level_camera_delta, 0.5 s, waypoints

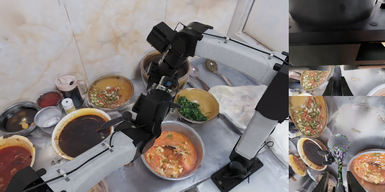R 29 496 485, -40 91 7, 89 41 -19, 32. L 24 495 450, 5 34 94, 88 43 -20, 13. Camera 710, 0 74 67, 100 0 0

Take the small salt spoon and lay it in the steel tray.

R503501501501501499501 L500500500500500500487
